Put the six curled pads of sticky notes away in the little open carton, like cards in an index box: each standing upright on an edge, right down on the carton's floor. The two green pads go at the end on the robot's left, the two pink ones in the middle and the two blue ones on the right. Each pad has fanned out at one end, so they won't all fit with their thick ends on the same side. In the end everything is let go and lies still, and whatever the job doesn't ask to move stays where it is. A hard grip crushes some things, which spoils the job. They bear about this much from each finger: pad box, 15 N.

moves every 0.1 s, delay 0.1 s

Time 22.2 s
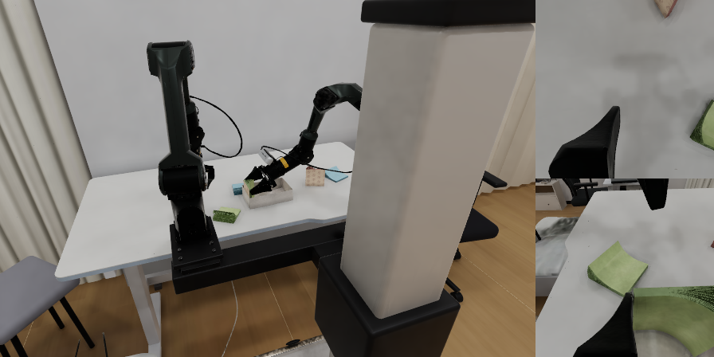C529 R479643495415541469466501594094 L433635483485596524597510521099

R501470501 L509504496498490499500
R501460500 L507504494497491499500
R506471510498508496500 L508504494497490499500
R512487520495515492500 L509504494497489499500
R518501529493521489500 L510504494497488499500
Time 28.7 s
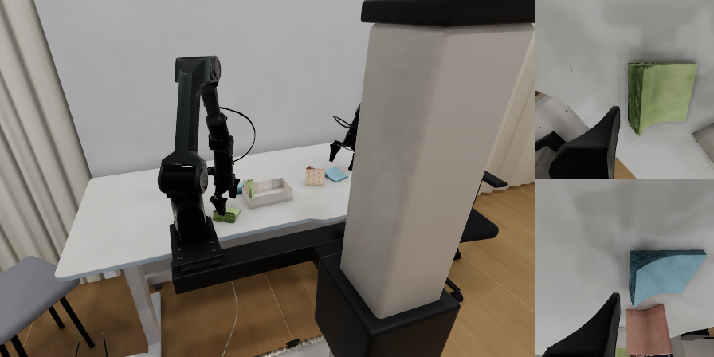C529 R573647547461587471561501421098 L463649474501600500523499597099

R500500498
R500500498
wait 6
L500509500
L500515501
L500520500
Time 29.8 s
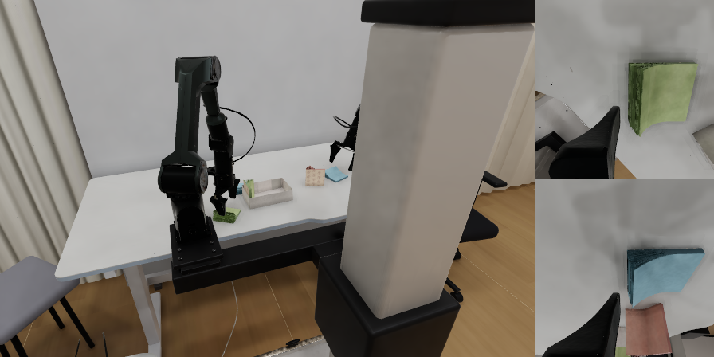C529 R573647547460587470561500421098 L463650474501600500523499597099

L500520500
L500517502
L499514503
L500512504
L500511505
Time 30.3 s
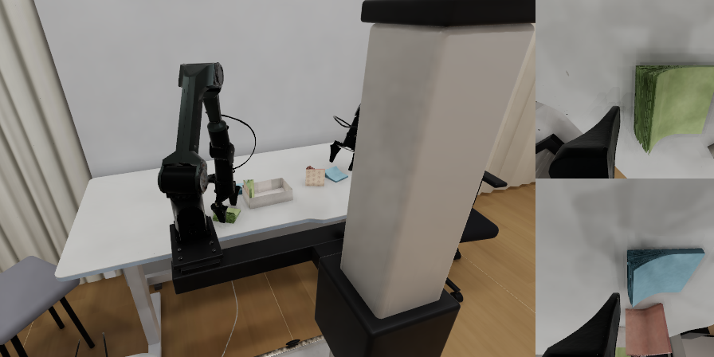C529 R573647547460587470561500421098 L463656472501600499523500597099

L500511505
L499511505
L499508505
L499505505
L499503505
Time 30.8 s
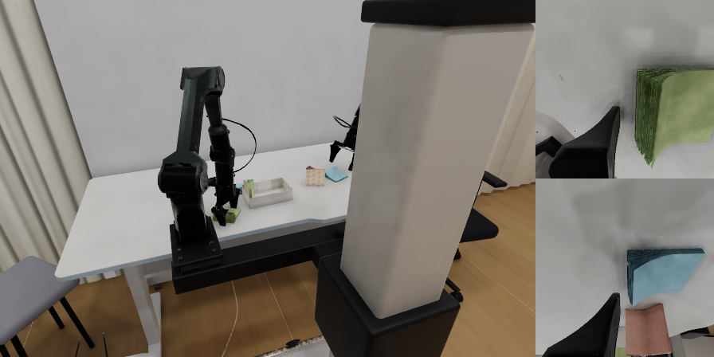C529 R573647547460587470561500421098 L463659473501600499524500597099

L499503504
L499503504
L499503504
L499502503
L499502502
L499502500
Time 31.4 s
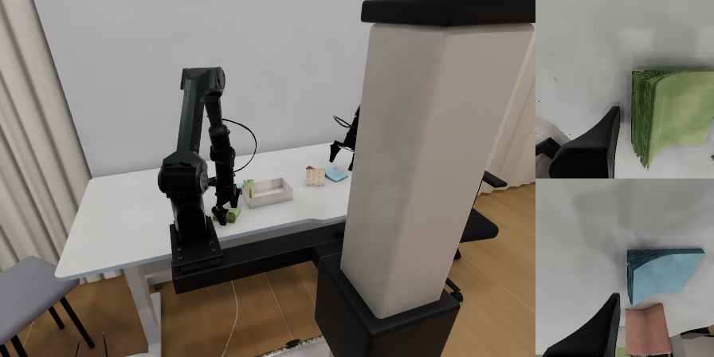C529 R573647547460587470561500421098 L463659474501600500524500597099

hold
hold
hold
L499501500500500500460
L499501500500500500460
L499502499499500500460
